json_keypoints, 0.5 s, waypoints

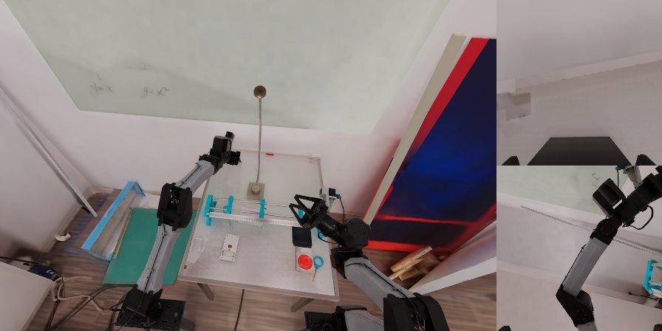R 307 -144 276, 53 84 13, 24 0 -97, 94. L 678 120 102, 79 -22 -57, -27 -96 0, 79. Camera -64 -4 883, 65 3 -76, 7 -100 2
{"right": {"points": [242.5, -244.5, 260.1, 293.3, -144.5, 331.1, 320.0, -144.2, 220.7]}, "left": {"points": [583.1, 146.2, 171.0, 664.5, 72.5, 102.0, 690.9, 167.4, 102.0]}}

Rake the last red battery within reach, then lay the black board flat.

{"right": {"points": [242.5, -244.6, 259.9, 293.2, -144.6, 331.4, 320.2, -144.3, 220.1]}, "left": {"points": [521.8, 164.3, 183.1, 595.9, 99.7, 102.3, 618.7, 181.1, 102.3]}}
